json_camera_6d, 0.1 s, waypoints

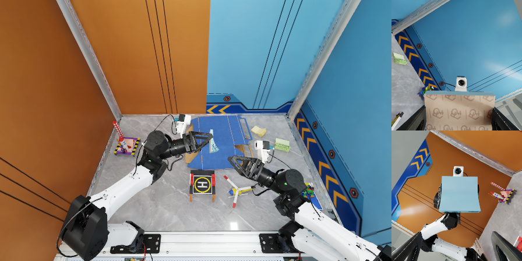R 133 102 643, -87 -48 11, 2 18 98, 89. L 47 29 664, 96 -27 5, 0 -19 -98, 75. Camera 875, -1 -65 -76
{"right": {"position": [0.133, 0.102, 0.643], "rotation": [0.492, -0.858, 0.148, 0.020, 0.181, 0.983], "gripper": 0.089}, "left": {"position": [0.047, 0.029, 0.664], "rotation": [-0.274, -0.943, 0.187, -0.003, -0.194, -0.981], "gripper": 0.075}}

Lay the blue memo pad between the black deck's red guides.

{"right": {"position": [0.133, 0.102, 0.643], "rotation": [0.493, -0.857, 0.149, 0.023, 0.183, 0.983], "gripper": 0.090}, "left": {"position": [0.047, 0.027, 0.658], "rotation": [-0.272, -0.946, 0.176, -0.009, -0.181, -0.984], "gripper": 0.073}}
